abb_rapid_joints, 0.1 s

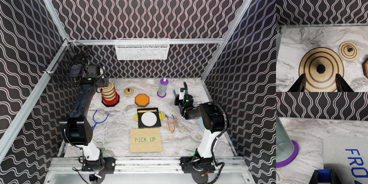R joints 4 112 43 47 -1 0, 483 -269 62, 93 7 -37, 8 -100 0, 18. L joints 0 98 95 -42 1 0, 473 297 250, 70 -1 -71, -1 -100 0, 46. Camera -124 53 879, 62 1 -78, 0 -100 -1
T_ROB_R: MoveAbsJ [4.4,111.6,43.0,46.9,-0.7,-0.2], vmax, fine, tool0;
T_ROB_R: g_MoveTo 17.9;
T_ROB_L: MoveAbsJ [-0.5,97.6,94.8,-41.9,0.9,-0.5], vmax, fine, tool0;
T_ROB_L: g_MoveTo 45.6;

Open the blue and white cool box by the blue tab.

T_ROB_R: MoveAbsJ [4.5,112.1,43.4,46.5,-0.6,0.0], vmax, fine, tool0;
T_ROB_R: g_MoveTo 12.6;
T_ROB_L: g_MoveTo 44.5;
